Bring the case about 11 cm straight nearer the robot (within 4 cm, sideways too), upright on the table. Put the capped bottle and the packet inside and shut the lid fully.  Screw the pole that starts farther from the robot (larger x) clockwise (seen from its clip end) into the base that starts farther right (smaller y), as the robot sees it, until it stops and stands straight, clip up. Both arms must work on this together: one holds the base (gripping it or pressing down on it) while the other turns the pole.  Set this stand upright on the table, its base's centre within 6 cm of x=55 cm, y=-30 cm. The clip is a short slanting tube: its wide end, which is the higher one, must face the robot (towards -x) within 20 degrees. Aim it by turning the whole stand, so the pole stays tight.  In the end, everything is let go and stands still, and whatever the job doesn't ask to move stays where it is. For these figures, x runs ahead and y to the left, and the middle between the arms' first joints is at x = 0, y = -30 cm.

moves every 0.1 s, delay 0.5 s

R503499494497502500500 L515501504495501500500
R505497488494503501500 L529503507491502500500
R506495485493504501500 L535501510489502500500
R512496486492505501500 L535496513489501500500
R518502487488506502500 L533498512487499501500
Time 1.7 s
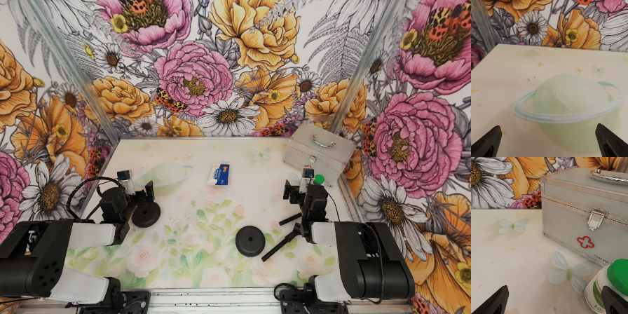C549 R562672365506535594600497495097 L403674366493534594600498508097

R522505489487506502500 L534500510486499501500
R524501493487505503493 L535504509484499501500
R525500496487504503493 L534511508482499502500
R526500496486503503500 L535514507481499502500
R516500497490501502500 L522511503486498502500
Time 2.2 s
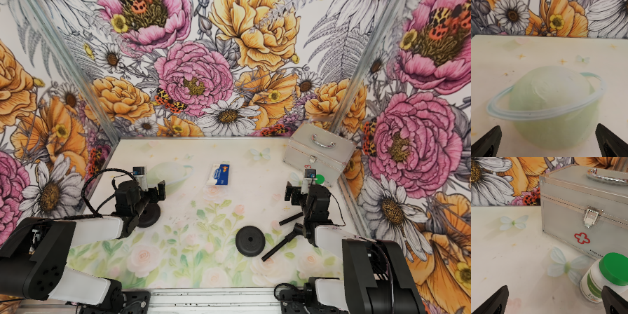C549 R564671360508542590600497492097 L417675369499545589600499501097

R515502497490500502500 L522509502486498502500
R517504498488500503500 L525509503485498502500
R524501500487501503500 L535506509484499502500
R519500501490501502500 L526505505488499501500
R507503499493499501500 L524507502487499502500
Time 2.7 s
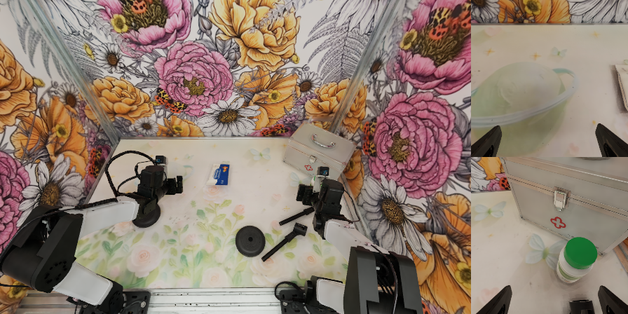C549 R576671358514555582599499483091 L435675374503560580600501496097

R498505497496497501500 L525509501485499503500
R497502499498498501500 L533508507484500503500
R498499501 L540506507484501502500
R498499502 L539508503482501502500
R500498502 L530510500483501502500
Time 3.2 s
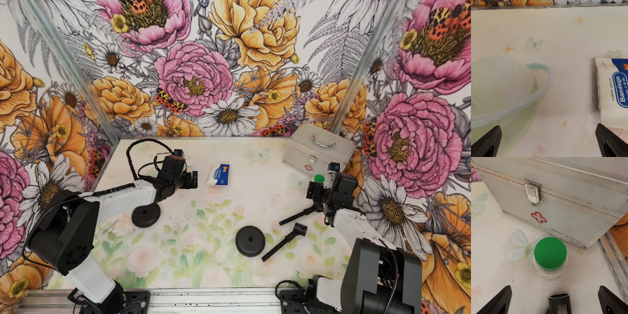C549 R583672358516565575598500480091 L447677376504571570600501494097

R500497502 L530511498482501502500
R501497502 L528512496482501503500
R500497502 L524510496485501503500
R501498502 L521510494486501502500
L516510492486501503500
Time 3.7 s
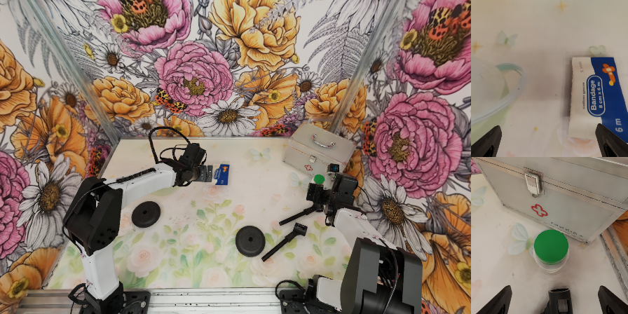C549 R583673357514567573598500482091 L463677383504581558600501491097

L516508495488500502500
L512508495489500502500
L510509492490500502500
L508508492491500502500
L507507493492500502500
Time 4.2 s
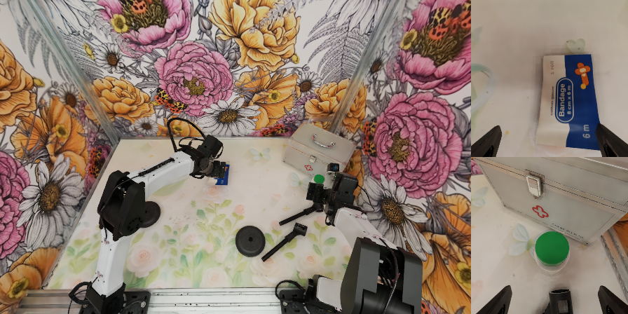C549 R583673357513566574598500482091 L474679385505589546599501488097

L507507494493500502500
L507506495493500502500
L507507495493500502500
L504507494494500502500
L500507492495500502500
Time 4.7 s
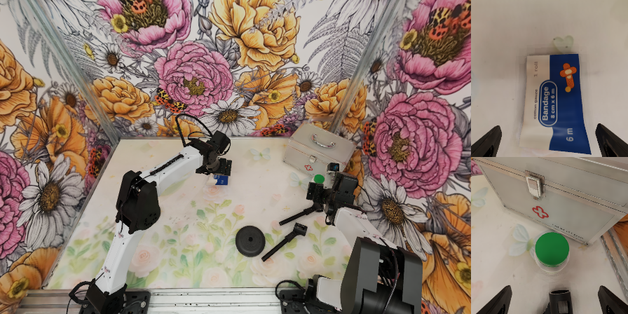C549 R583673358513566574598500482091 L479680385505592539599501487097

L498507492495500502500
L499506494496500502500
L499505495497499501500
L500504496
L500504497
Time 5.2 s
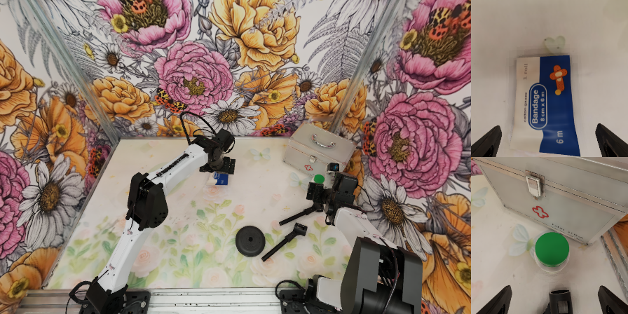C549 R583673358513566574598500482091 L482681386504593536599500487097

L500504497
L500503499
hold
hold
hold
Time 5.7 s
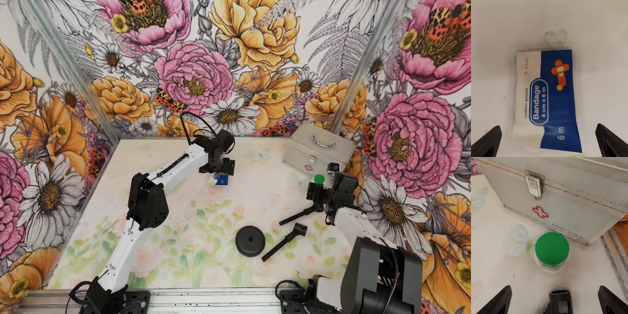C549 R583673358513566574598500482091 L482681385503594534599501487097

R500511510 L499509511500501500500
R501522520 L498519521
R502520518 L498519519
R502514520 L494524512499502502500
R503505523504500499500 L492523506499502502500
R504506525504500499500 L494520505
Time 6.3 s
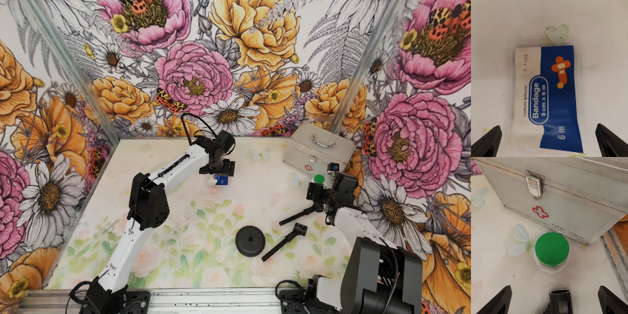C549 R583673358513566574598500482091 L482682384503594533599501487097

R502510522 L496522505
R501509517 L497517506
R501506515 L497515506
R501502510 L497513504
R500500506 L497511502
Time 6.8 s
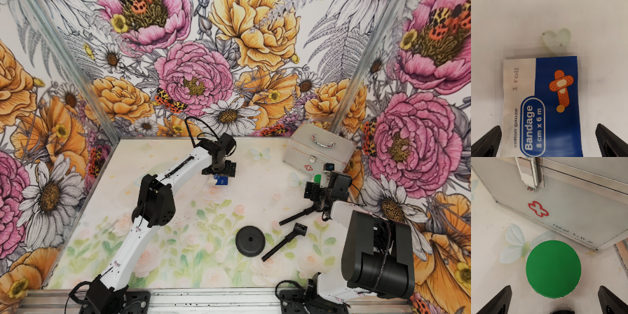C549 R584682365512568572599500483091 L483692388503595531599502487097

R499499503 L497510501
R499500502 L496510500
R499501501500501500495 L496509499498501499495
R499501501500501500495 L496509499498502499495
R499501500500502500490 L497505500499501500490
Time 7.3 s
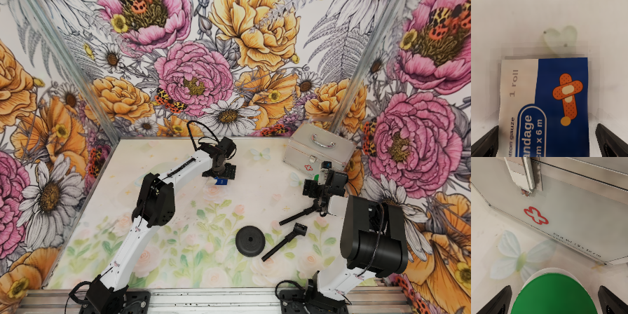C549 R585685370512567573599500484091 L483695390502594535599503487097

R500501500500502500490 L498497503501501500490
R500500500500501500490 L498497502501500500490
R501501499499501500490 L499497502501500500490
R500501499499500500490 L499498501501500500490
R500501499499500500490 L499497501501500500495
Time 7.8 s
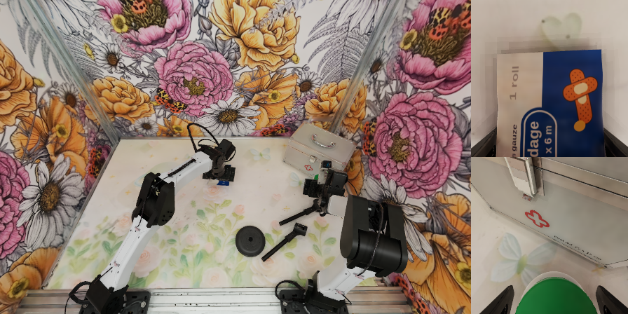C549 R584685371512566574599500484083 L482698389504595532599501486090

R500501499499500500490 L499497501501500500495
R500501499499500500490 L499498501500500500495
R500501499499500500490 L499497501500499500505
R499501499499500501490 L499498501
R499501499499500501490 L499498501
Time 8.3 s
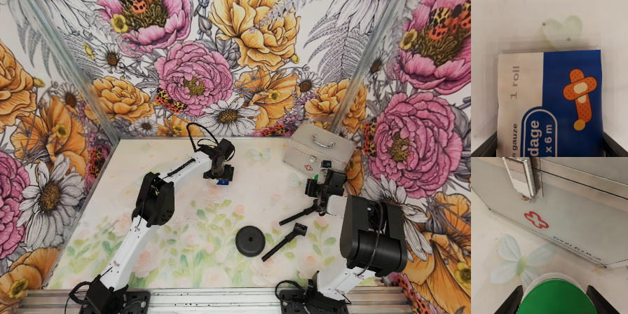C549 R585685371513566574598500482064 L482698389504595532599501485084

R499502499499500500490 L500498500
R499502499500500500495 L501498500
R499501499500500500495 L501498499
R499489499500500500495 L501486499
R500477499500500500505 L502473500
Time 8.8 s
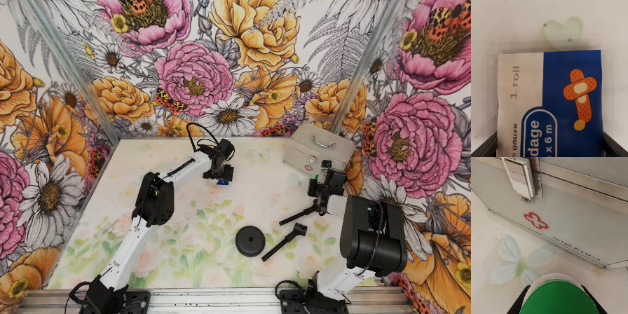C549 R585685371513566574598500482050 L482698389504594533599501485084

R500462498500503500500 L511472489
R501448499502507500500 L519481477
R502453502504506499500 L514498472497500502500
R506462489503508499500 L521495467
R509475472501509500500 L526487468
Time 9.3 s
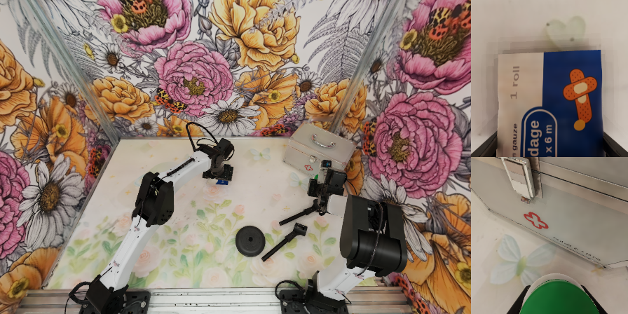C549 R585685371513568572598500482050 L482695390504594532599501485084

R511478463500510500500 L526481469504499499500
R513482457501510499500 L530479469505498498500
R516491454501510499500 L531481470506498498500
R517498453500509500500 L530484471505497498500
R517503453500509500500 L519487481505497498500
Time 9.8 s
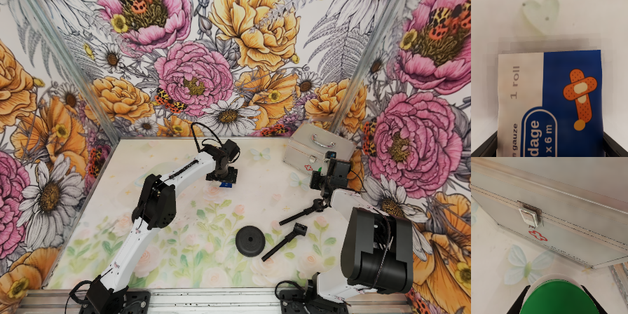C549 R585671369518567572597500476050 L487695380502596528599503484084

R516503455501508499500 L509487492504497498500
R513504457501506499500 L501486500504497498500
R511508459501505499500 L498485505505497498500
R510511461502505499500 L498485505505497499500
R508515464502504499500 L499485505504498499500
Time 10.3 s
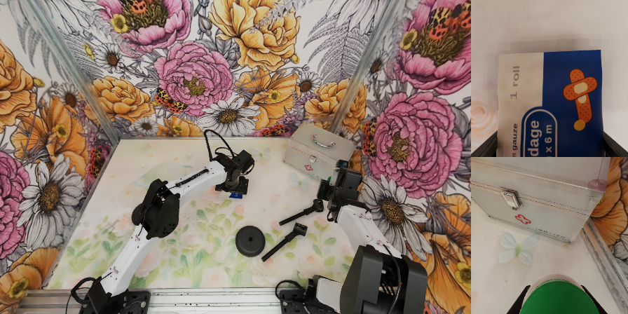C549 R589668352526568569594500465050 L499693367503596529598503482084

R505510475 L500486505504498499500
R504508482502500498500 L501490503503499499500
R503506486502499498500 L501494502
R504507485503500498500 L501497501
R504504488503500497500
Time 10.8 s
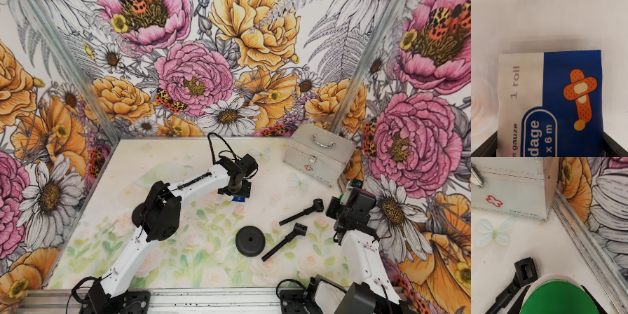C549 R594672335534568565589500454050 L499692366502595531599503484084

R503502491503499497500 L501503499
R502500494504499497500 L501502499
R503500495504499497500 L500503499
R503500495504499497500 L500502499
R503499495504499497500 L500502499
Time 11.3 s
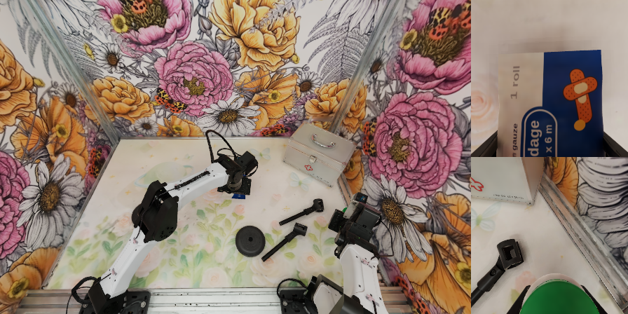C549 R596677327535569563587501450050 L499689367503594534599502485084

R503498496504499496500 L500502499
R502496499504498496500 L500502499
R502496501504498497500 L500502499
R502495502504498497500 L500502499
R502495503504498497500 L500502499
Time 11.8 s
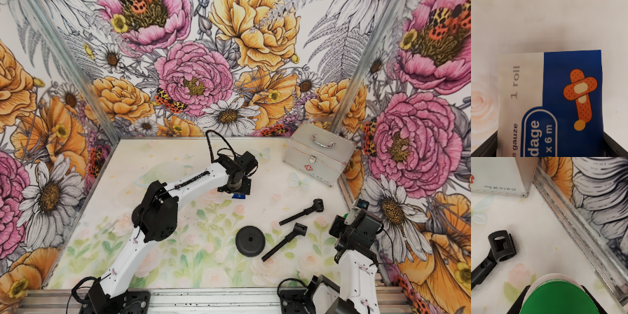C549 R596680324536570562586501449050 L499689367503594534599502485084

R501495503504498497500 L500502499
R502495503504498497500 L500502499
R502495502504499497500 L500502499
R502495502503499497500 L500502499
R501497502 L500502499
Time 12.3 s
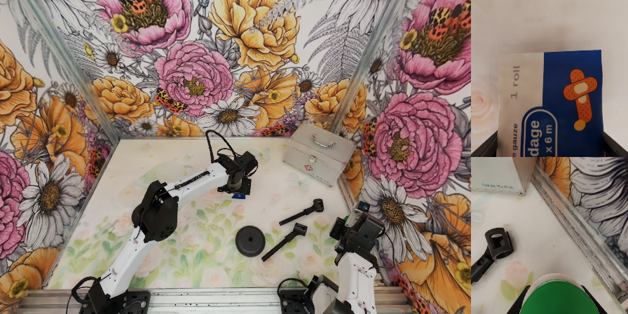C549 R597680323536570562586501449050 L499689367503594534599502485084

L500502499
L500502499
hold
R499502499
hold
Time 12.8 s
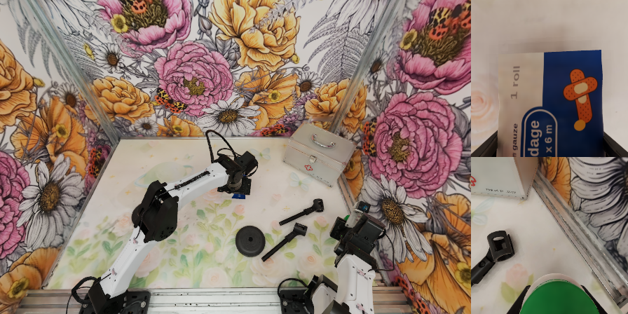C549 R597679324537566565587500450050 L499689367503594534599502485084

hold
hold
hold
R500509499 L500510500
R500517499 L500520500
R500521500 L500524500
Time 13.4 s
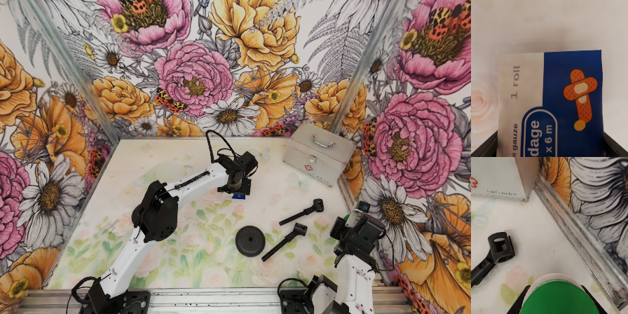C549 R597679324537566565587500451050 L499689367503594534599502485084

R501517502 L502521501
R504506504 L504512503
R503502502 L504508503
R501502500 L503505503
R500502499 L501506501
R500502499499501501540 L500506500499500500514
R500502499499501501540 L500506500499500500513
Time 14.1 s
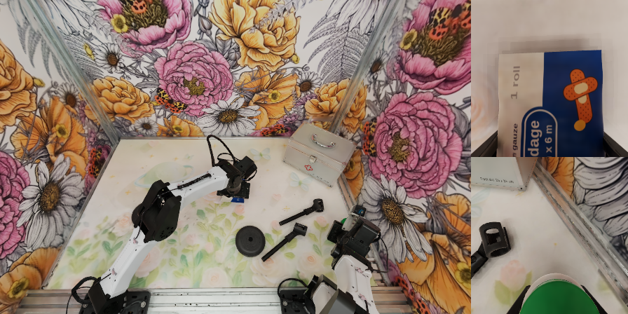C549 R597685324537566565587500451050 L498696366502594533599503485084

R500502499499501501525 L500506499499500500509
R500502499 L500506499
R500502499 L499506499
L499506499
L499505499
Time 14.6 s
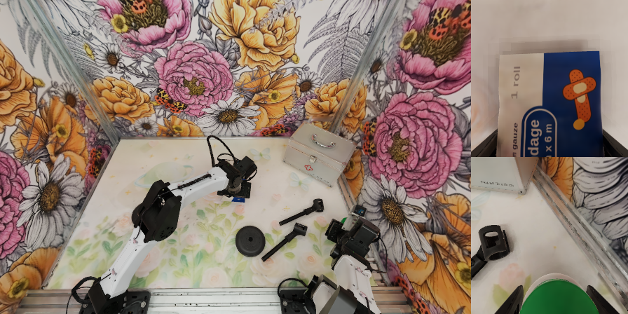C549 R597685324538565566587500451089 L499695367504594534599502485095

L499504499
R495492491 L499489499
R491484482 L500473500
R486479477499500501500 L502463498499504501500
R483482474496501503500 L505456496500508500500
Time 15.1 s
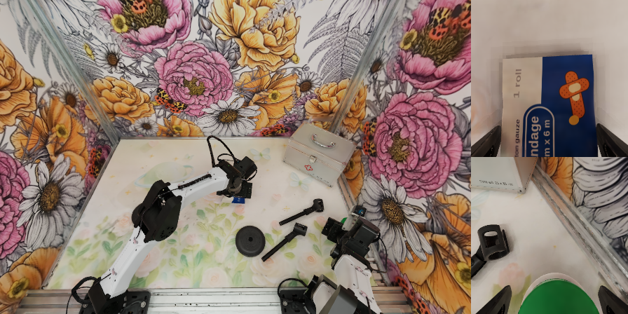C549 R597685324537566565587500450091 L499696367504594534599501485096

R478493480490504510500 L508464487499516502500
R476502483486508514500 L509473477497522504500
R474508489484513517500 L513473472497527503500
R476510490483517517500 L519469470499529501500
R480509493483520517500 L521467469500530500500
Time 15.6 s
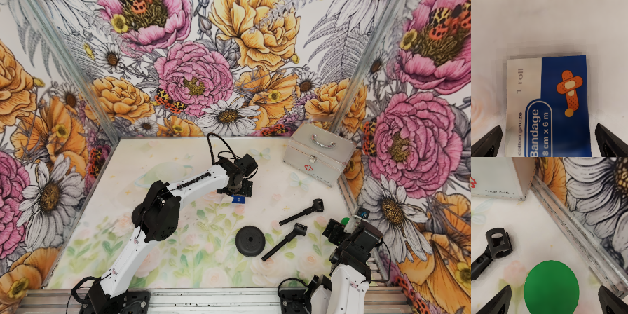C549 R595677319542561567585499448091 L501689368505594534599500483096

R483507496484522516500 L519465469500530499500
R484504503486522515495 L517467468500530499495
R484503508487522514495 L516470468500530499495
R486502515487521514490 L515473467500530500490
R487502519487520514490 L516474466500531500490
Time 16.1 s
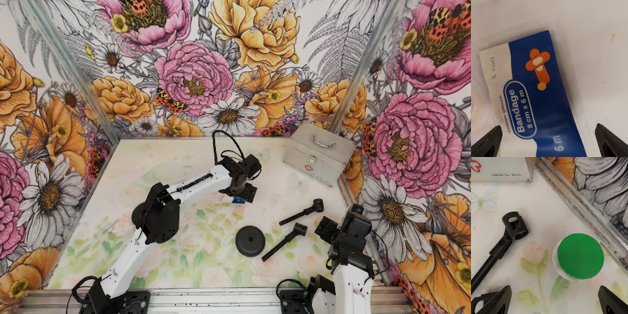C549 R584678318533579552580506441091 L505689358507596525590505456096

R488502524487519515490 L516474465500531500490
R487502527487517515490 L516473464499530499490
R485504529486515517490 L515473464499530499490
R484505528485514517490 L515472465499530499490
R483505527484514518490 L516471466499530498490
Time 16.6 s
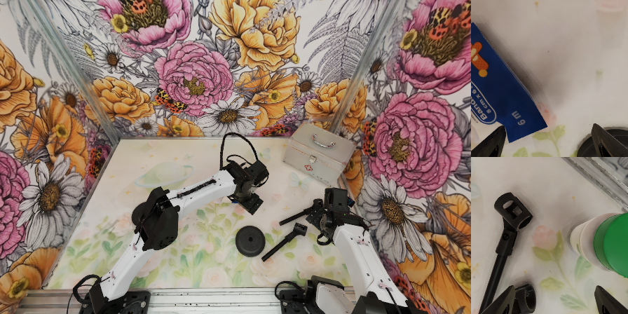C549 R578681324524593528564506423079 L511687347513597519569505428084

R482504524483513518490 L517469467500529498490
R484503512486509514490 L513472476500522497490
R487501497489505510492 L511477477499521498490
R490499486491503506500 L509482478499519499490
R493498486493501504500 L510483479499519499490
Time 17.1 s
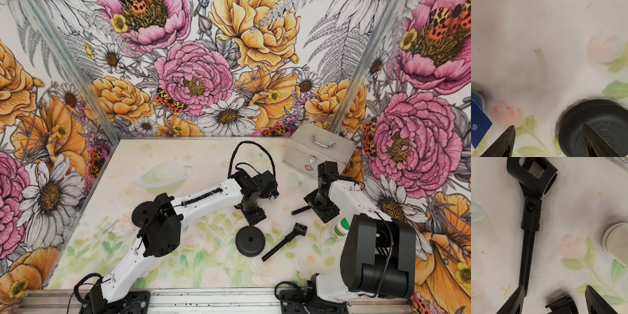C549 R576683342511599511546505411060 L516687333514599509539503408066

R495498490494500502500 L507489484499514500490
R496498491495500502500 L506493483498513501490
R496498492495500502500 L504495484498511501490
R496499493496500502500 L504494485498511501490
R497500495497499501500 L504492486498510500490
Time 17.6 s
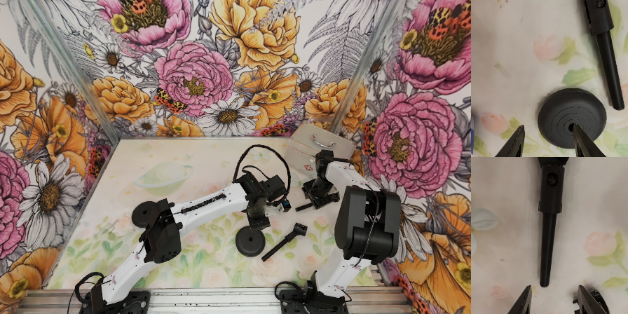C549 R573684347500600503538502408049 L521681325518598505515502401047

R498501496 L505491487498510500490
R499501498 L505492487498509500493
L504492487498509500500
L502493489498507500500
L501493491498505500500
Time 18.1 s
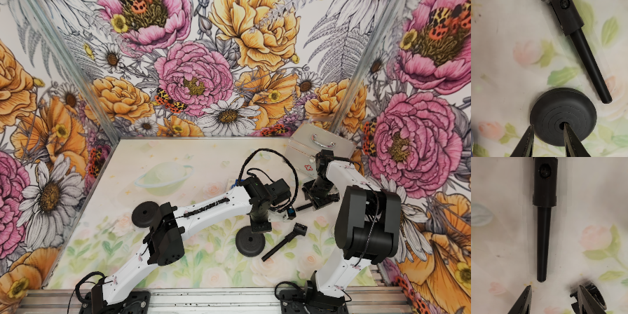C549 R572683345499600500538500407049 L523681321516599502502501400029

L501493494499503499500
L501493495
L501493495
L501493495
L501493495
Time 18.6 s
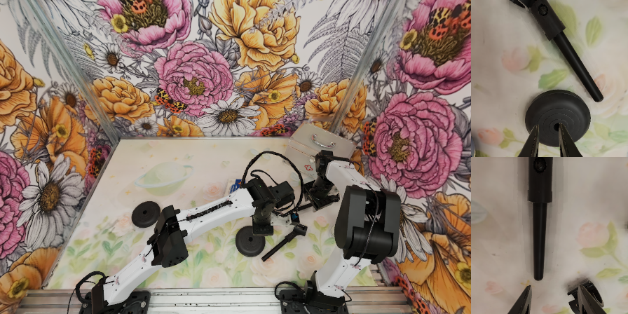C549 R572684344498600498538499408049 L524681318515599499495500400022

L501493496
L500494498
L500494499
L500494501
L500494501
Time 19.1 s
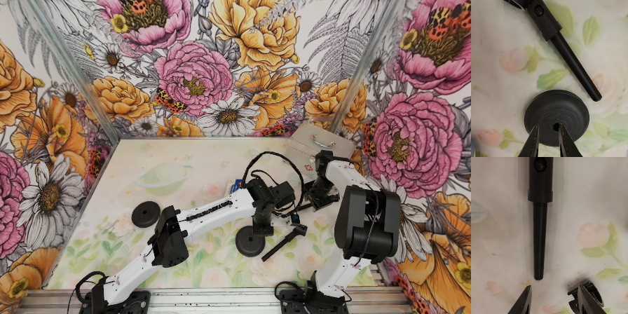C549 R572684344498600498538499408049 L524681317515599499493500400022

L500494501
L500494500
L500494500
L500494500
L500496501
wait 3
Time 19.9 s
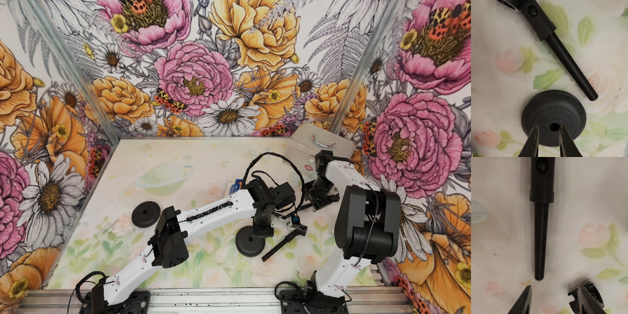C549 R572684345499600499539500408049 L524680316515599498493499400022

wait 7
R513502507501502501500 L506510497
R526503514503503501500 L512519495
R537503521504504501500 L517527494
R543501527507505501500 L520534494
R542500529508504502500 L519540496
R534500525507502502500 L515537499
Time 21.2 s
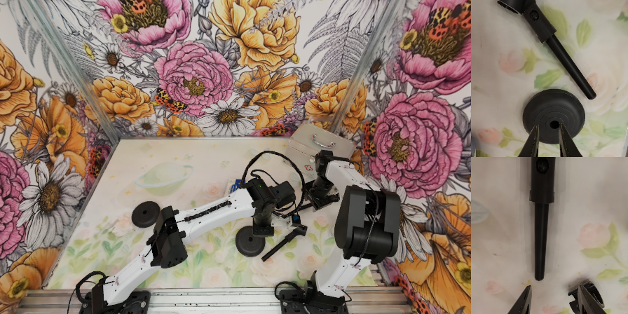C549 R572684345499600499539499408049 L524679316516599498493500400022

R526507521506501502500 L511533502
R519513517505501502500 L509530503
R511518514504501502500 L507531503
R507520512504501501500 L504534502
R505517510504500500500 L503528503
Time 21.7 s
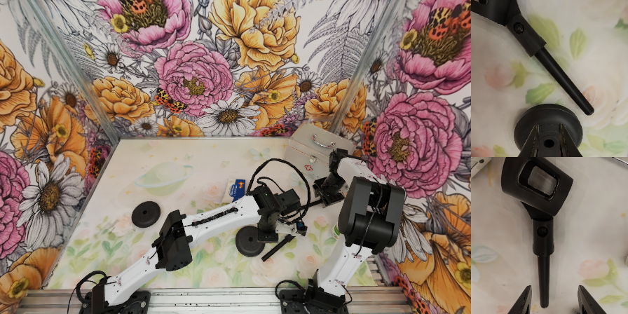C549 R587687352497600502532503405049 L529686313516599498490499400022

R503517507503500500500 L503521503
R502513504 L503516503
R502508503 L502515502
R502503501 L491515502
R501502501 L482516503
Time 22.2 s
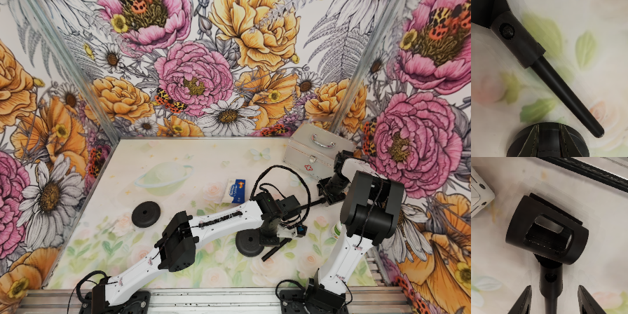C549 R591693356497600505532506405049 L530693313517599498491499400022

R501502500 L474511502
R501502499 L475495506
R501502499501501502460 L474495509
R500501499500501501460 L475495511
R501500500500501501471 L476494511502500497500
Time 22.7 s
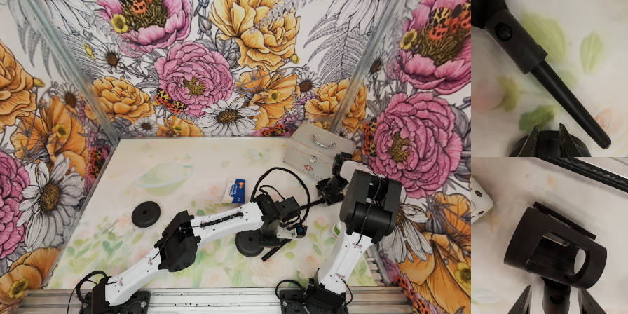C549 R591696357497600506532507406049 L529698312515599497491498400022

R501500499500501501477 L475494510
R501500500500501501477 L475494509
R501500500500500500477 L475494508
L475494508
L475494507
